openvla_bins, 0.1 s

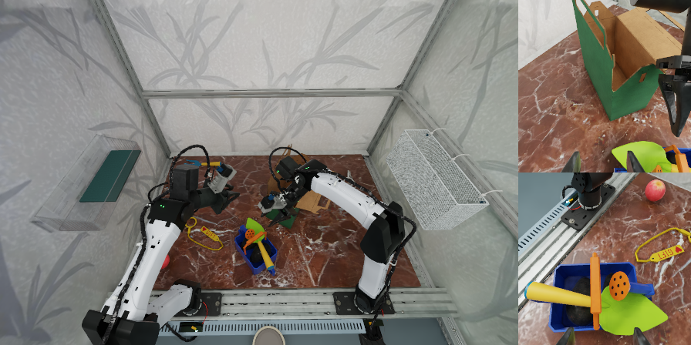R 29 162 730, -65 72 24, -55 -66 51, 41. L -85 64 708, 68 -9 73, 63 59 -51, 33. Camera 882, -1 -65 -76

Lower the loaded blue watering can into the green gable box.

125 131 129 127 127 127 115 128 128 128 128 128 128 92
